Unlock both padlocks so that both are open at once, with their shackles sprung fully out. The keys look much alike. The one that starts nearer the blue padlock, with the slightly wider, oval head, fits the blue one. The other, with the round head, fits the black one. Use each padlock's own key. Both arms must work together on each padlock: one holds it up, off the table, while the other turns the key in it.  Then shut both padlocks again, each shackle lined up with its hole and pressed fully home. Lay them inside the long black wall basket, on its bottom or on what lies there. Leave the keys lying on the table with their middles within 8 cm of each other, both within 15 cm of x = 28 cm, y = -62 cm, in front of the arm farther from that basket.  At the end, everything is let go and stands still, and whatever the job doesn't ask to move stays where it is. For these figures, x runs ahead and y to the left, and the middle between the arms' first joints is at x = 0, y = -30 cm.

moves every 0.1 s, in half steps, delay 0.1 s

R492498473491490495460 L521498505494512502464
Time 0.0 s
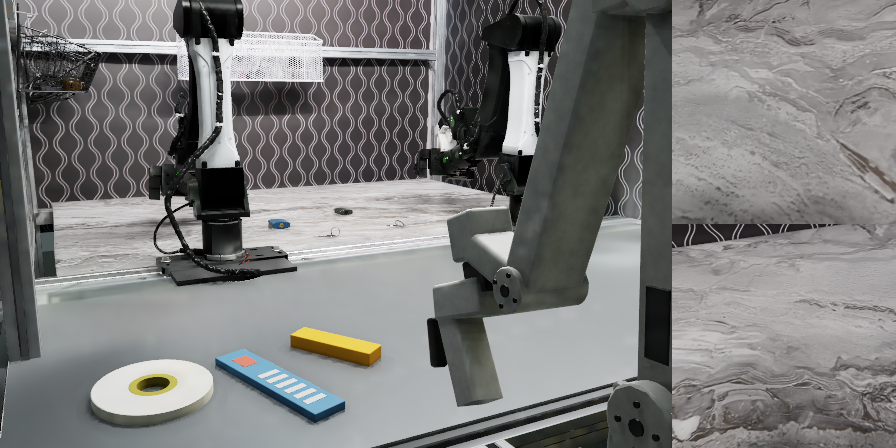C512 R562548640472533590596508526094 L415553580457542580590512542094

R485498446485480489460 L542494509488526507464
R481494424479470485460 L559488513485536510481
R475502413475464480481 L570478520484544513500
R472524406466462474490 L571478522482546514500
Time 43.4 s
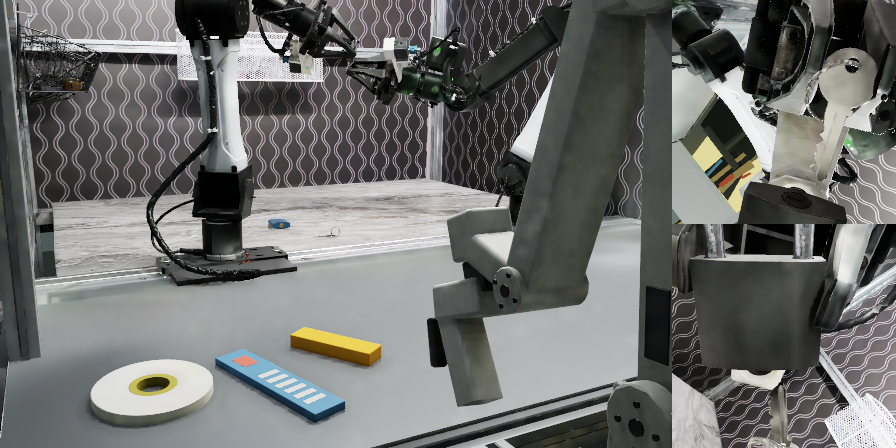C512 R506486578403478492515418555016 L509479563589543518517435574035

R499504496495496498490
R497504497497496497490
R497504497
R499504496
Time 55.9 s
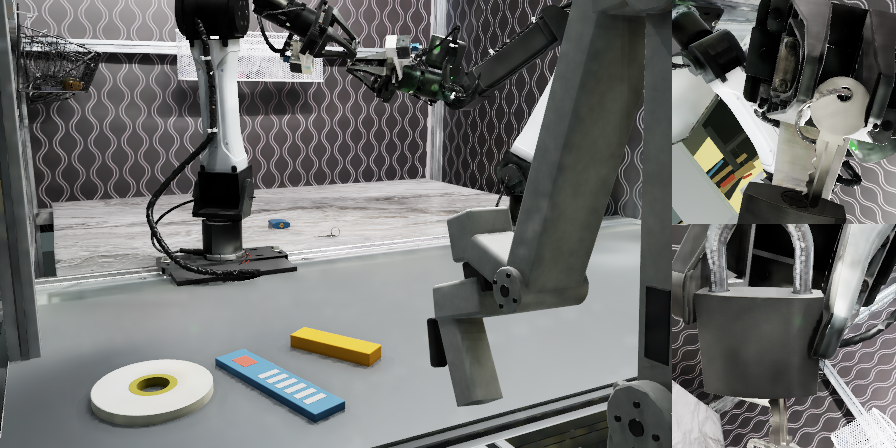C512 R506485576403477488512418556016 L509478563589543517517435574034

R502516506494508496490
R502516506494508496490 L499502503
R501516504496506495490 L497504503
R503514501497506497490 L497504503
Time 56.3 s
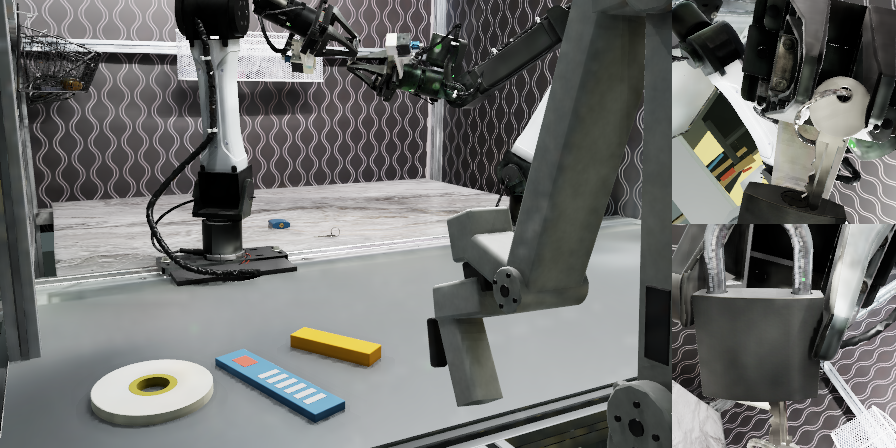C512 R507484575403478489512418557016 L510478562590541516517435574034

R503514501497506497490 L497504503
R501514502 L497506503
R501514504 L496506506
R502514506 L496506506
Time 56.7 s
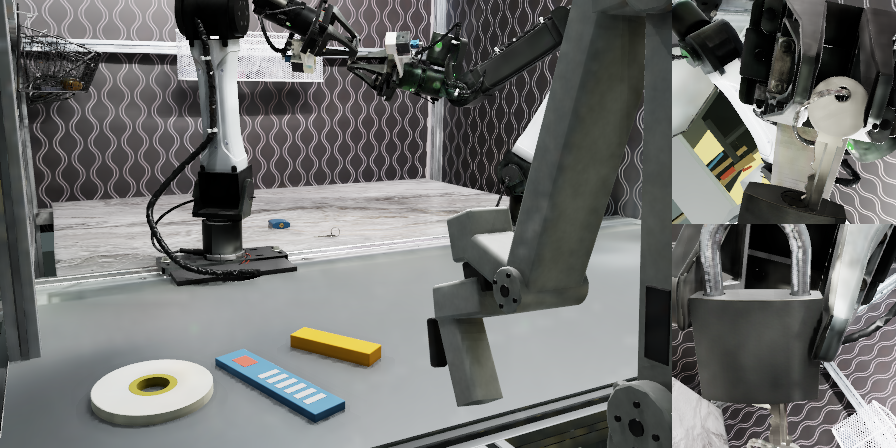C512 R507484575403478491513419557016 L510478562590541516517434574034

R502516506 L496506506
R501516504 L496506506
R501516504 L496508506
R501516504 L496506506
R501516504 L498506505
R501516504 L496506506
R501516504 L496506506
R501514504 L498506505
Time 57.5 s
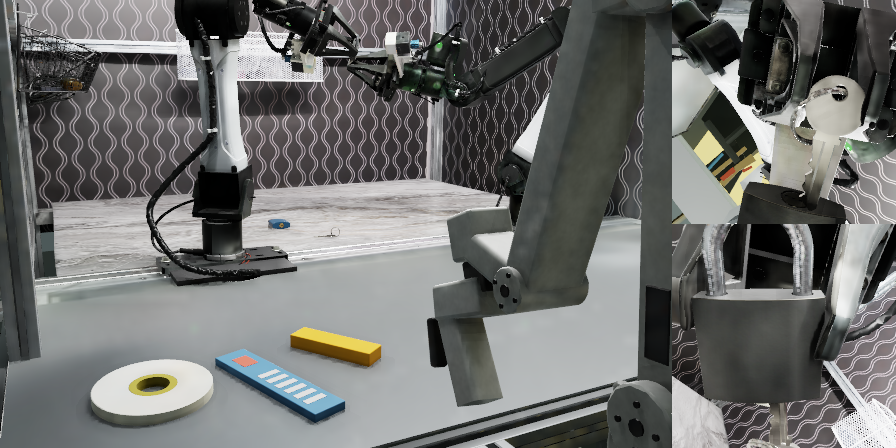C512 R507485575403478491513419558016 L510478562590541516517434574034

R500510504 L498506505
R500506504 L497504503
R500506504 L499504503
R500504506
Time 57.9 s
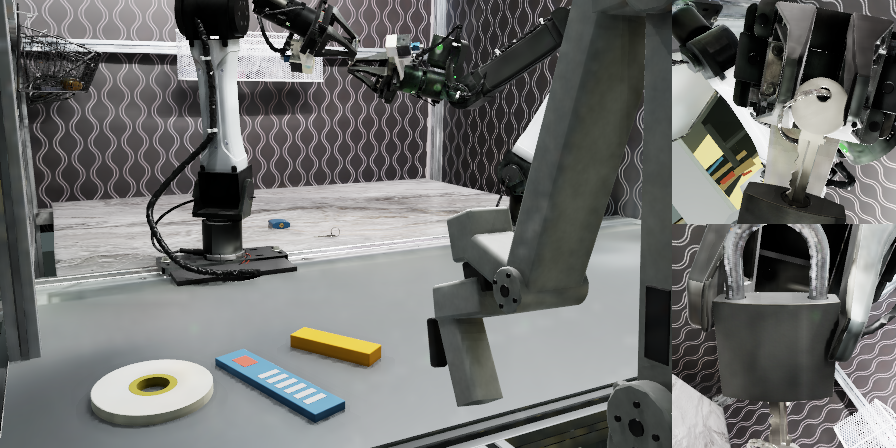C512 R507485574403478491513419557016 L509478562589542517517434574034

R498504507
R499506509
R500506511
R498508511
R498508511
R498508511
R499508513
R499508513
R499508513
R499506509499504496490
R500504504498502494490
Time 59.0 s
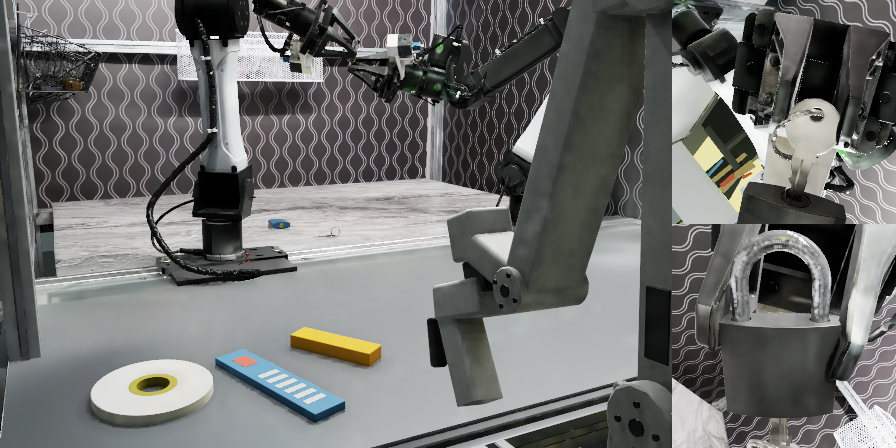C512 R507485573403478489513419557015 L509478563589543517517434574034

R501502502498502494490
R501500497497502493490 L500502500
R500498496499500492490
R499496496499500492490
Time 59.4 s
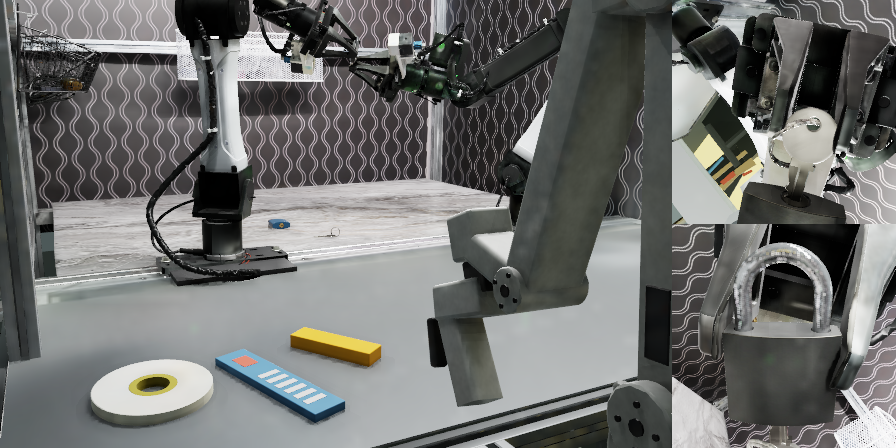C512 R508485572403478489512418556015 L510478562589542517517435574034

R497496497501492480490 L497502503
R496498500504486471490 L495502504
R494500502506480461490 L497502503
R496500500507476458490
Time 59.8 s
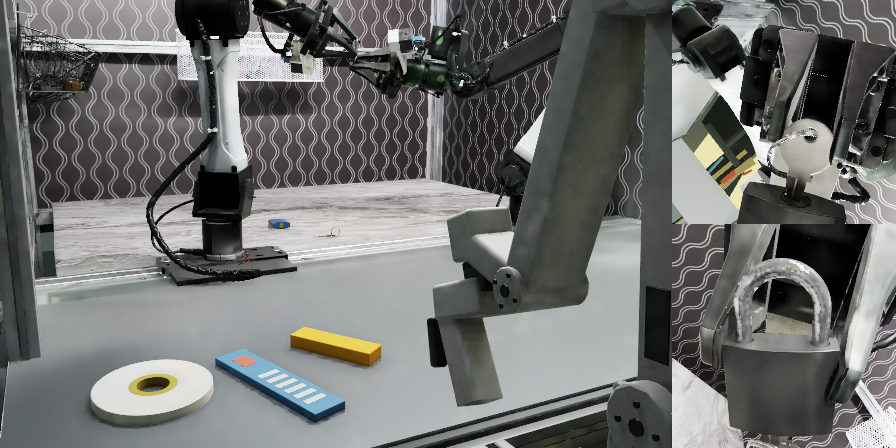C512 R508484572402487486503417556015 L509478563589542517517434574034

R497502499509474456490
R499504496508474454490 L499504498
R500506496508474454490 L501504497
R504506494507472457490 L502504495
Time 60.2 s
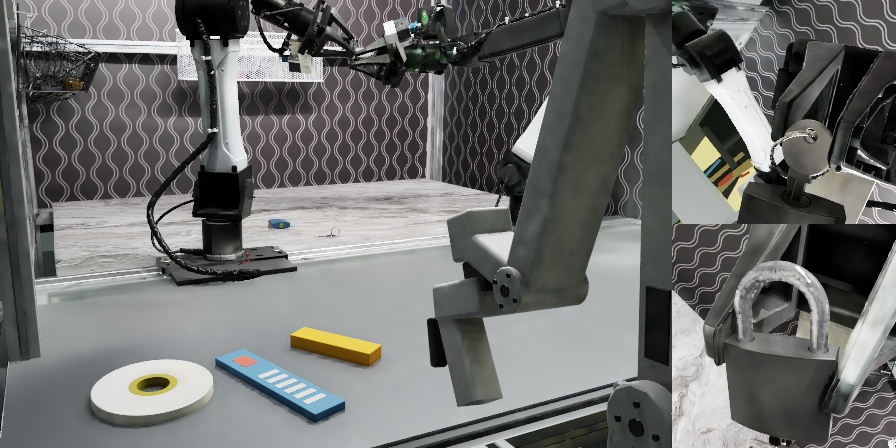C512 R507484573403508475480417552015 L508478564589541518516433573034

R506508493507472457490 L504506494
R508508493507472457490 L506506493
R510508492503480469490 L508506493
R512508491501486480490 L510506492
